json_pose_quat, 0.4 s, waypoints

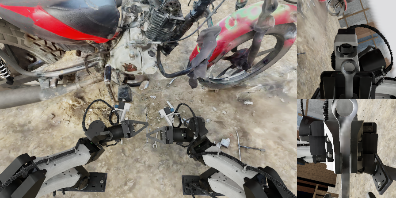R 153 -14 396, -4 100 -2, 33 0 -95, 35. L 192 2 413, 28 -96 8, -33 -2 94, 6. Camera -84 -5 1048, 53 0 -85, 3 -100 2
{"right": {"position": [0.153, -0.014, 0.396], "rotation": [0.693, -0.701, -0.132, -0.103], "gripper": 0.035}, "left": {"position": [0.192, 0.002, 0.413], "rotation": [0.699, 0.680, -0.017, 0.222], "gripper": 0.006}}

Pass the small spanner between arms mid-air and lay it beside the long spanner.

{"right": {"position": [0.165, -0.079, 0.402], "rotation": [0.672, -0.717, -0.096, -0.156], "gripper": 0.036}, "left": {"position": [0.185, 0.019, 0.393], "rotation": [0.674, 0.706, -0.003, 0.217], "gripper": 0.000}}
